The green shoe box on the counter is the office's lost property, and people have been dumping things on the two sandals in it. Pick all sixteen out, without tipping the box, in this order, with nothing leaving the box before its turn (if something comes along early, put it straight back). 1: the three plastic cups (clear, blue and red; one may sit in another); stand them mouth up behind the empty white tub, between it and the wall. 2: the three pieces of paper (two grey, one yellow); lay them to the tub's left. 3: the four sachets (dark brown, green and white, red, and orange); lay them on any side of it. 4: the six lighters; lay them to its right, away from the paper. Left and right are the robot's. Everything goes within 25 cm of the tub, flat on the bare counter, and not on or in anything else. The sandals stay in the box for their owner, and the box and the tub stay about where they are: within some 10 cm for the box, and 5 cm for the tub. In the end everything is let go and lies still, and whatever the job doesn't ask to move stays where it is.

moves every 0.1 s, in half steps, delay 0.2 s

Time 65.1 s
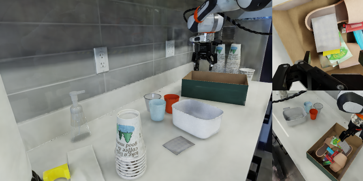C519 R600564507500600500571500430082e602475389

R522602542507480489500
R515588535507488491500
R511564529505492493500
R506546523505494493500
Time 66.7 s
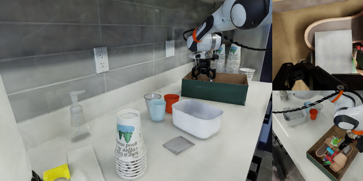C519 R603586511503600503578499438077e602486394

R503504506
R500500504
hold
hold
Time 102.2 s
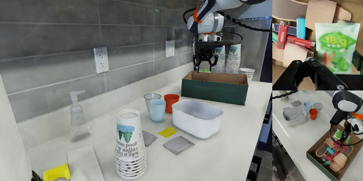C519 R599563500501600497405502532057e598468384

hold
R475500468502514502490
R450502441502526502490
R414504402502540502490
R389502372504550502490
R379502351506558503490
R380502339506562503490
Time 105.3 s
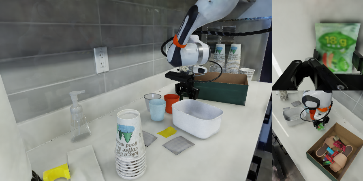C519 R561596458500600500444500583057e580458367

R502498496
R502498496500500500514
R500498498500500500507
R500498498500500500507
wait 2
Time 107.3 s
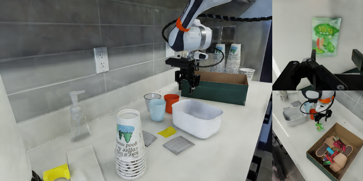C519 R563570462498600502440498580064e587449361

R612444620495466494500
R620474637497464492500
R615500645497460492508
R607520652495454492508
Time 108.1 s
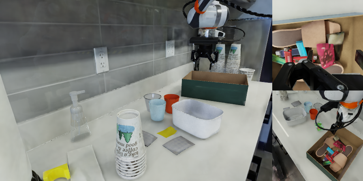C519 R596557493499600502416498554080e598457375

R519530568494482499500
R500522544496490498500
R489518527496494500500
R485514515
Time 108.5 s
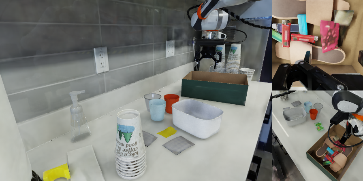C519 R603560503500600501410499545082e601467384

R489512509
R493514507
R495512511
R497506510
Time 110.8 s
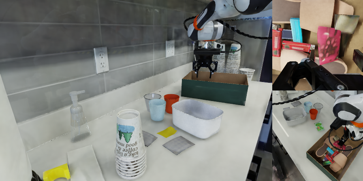C519 R600578501500600496409502542067e600476389

R503548506
R503536508
R503532508
R501522510
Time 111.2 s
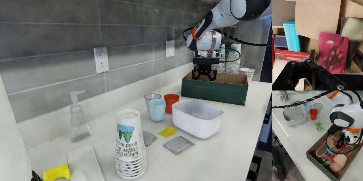C519 R600587500501600496410502543067e598479390

R501516510
R501508512506498497500
R501506512506498497500
R501506512504498498467
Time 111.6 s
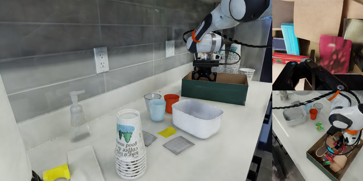C519 R600589500501600496410502543067e598480391

R501506510504498498467
R501506510504498498470
R501506506504498498479
R502506504502498498487
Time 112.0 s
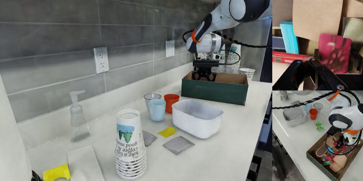C519 R600589501501600497410502543048e598480391

R504506502500500498487
R504504500500500498487
R504504500
R504504500
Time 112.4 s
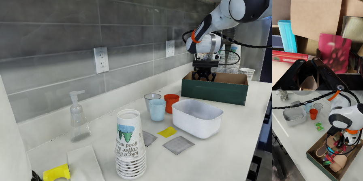C519 R600589502501600498409502542048e598480391

R504504500
R504502500
R499488506
R493474513
R493434513
R493396511
R494368505
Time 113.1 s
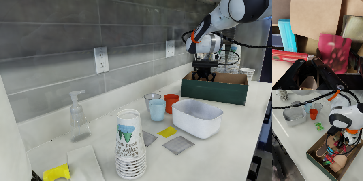C519 R600587503502600499409502542048e598479390

R494352497
R495364488
R496384484
R498422482
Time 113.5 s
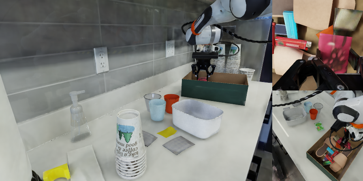C519 R599573505502600500409501541048e598477389

R500450482
R500468484496504498490
R500474484496504498490
R500474484496504498490
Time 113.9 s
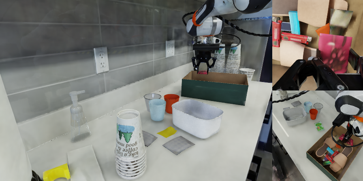C519 R599566505501600500409501541048e599473388

R500474484496504498490
R499474486
R497478490
R497486492
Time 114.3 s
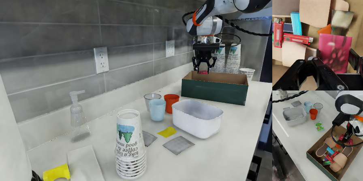C519 R599564504502600499409503542048e599473387

R498496496
R498504496
R498508498
R500506498
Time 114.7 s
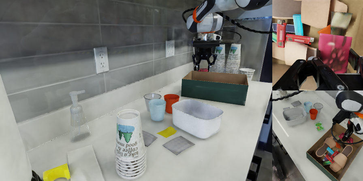C519 R599562503502600498409503542048e599471387

hold
hold
R500498504
R500498504
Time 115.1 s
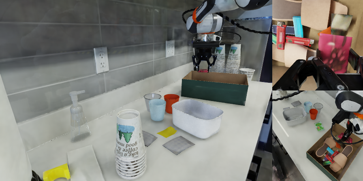C519 R599563503502600498409502542048e599471387

R500500504
R500500504
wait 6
R504502459500484500490
R506504419500468500490
R509502364498448502490
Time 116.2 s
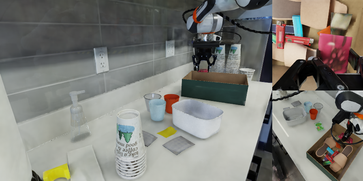C519 R599563502502600499408502540048e599467384

R508498320498434502490
R508494292498428504490
R512498270496424504490
R518516249492424505490
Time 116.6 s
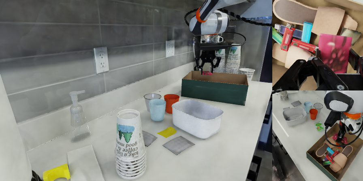C519 R600561486503600503400503509048e601454372

R525530240490426505490
R527536246490432505490
R523526265497436506490
R517544309501442506490
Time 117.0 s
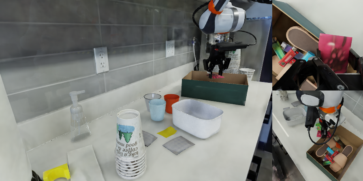C519 R602565457503600499403503476048e606440356

R513570344503448508490
R511602403503462506490
R511626453502474504490
R509618491502486502490
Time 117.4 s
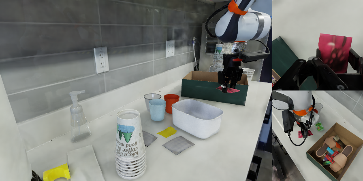C519 R604575430501600499414500450048e611434344

R512608517502494500490
R515586529
R517566532
R517540534
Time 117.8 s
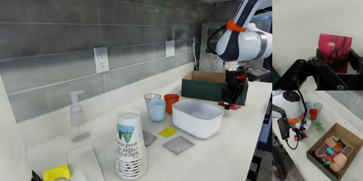C519 R603592424500600499418500443048e607437350

R516522537
R515510535
R513506535
R513506533
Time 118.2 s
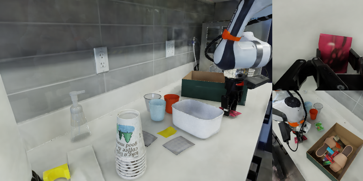C519 R603595425500600499418500443048e605439355

R513506531
R513506527
R510506517
R505506510
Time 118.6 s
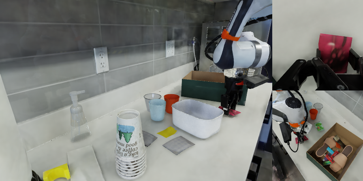C519 R604595428500600500417500444048e605440356

hold
hold
R500496496
R500496496
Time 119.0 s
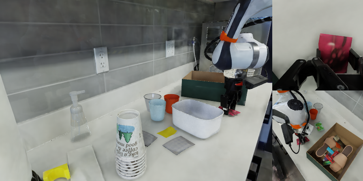C519 R605596429500600500417500444048e605441358

R500496496
R500496496
R500496496
R500496496
R500496496
R497496494
R498496496
R498496496
R498494496
R500496496
R500496498
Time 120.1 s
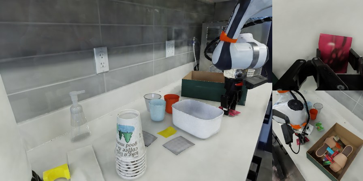C519 R605596429500600500417500444048e604441358

hold
hold
hold
hold
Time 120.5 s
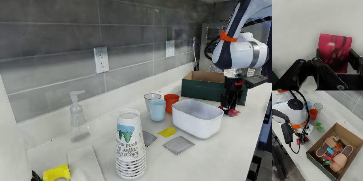C519 R605595429500600500417500444048e605441357

hold
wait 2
R500500500500500500514
R500500500500500500507
R500500500500500500507
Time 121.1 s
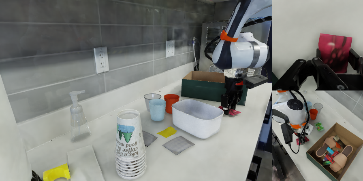C519 R605595429500600500417500444052e605441357

hold
hold
hold
hold
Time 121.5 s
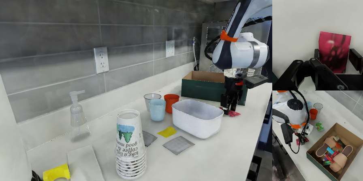C519 R605595429500600500417500444055e605440356

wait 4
R500470500
R500440500
R500390502
R498352502
R492342521502510502500
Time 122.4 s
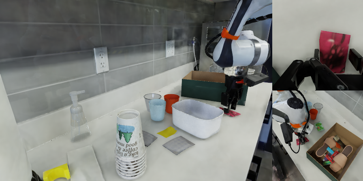C519 R605590429500600499418500443055e607438352

R490348539502520502500
R487382574502542500500
R486416602500558498500
R485448632497570494500
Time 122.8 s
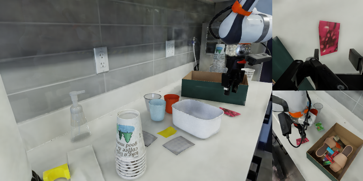C519 R604567433497600500413498450055e614433341

R481472653495574494500
R477494673495576494500
R474510685495574492500
R476522681495576492500
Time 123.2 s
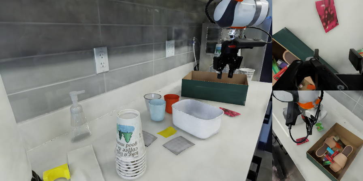C519 R601556453496600502401497488055e610436347

R477528671493576493500
R478532665493576495508
R478534663495578494508
R478536665495578494510
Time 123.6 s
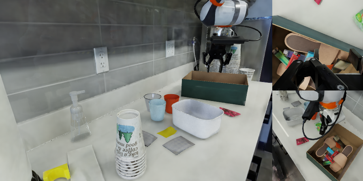C519 R598556474498600501404497526060e602445362

R478540665495576494500
R480542649496564496506
R482546628498554496500
R487544590498534496500
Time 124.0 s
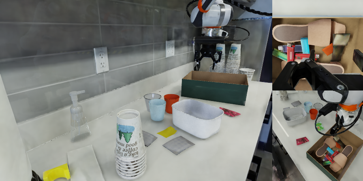C519 R595556492498600501417498556068e598456374

R488538557498520496500
R489530535498510496500
R490524521498506498500
R493522515
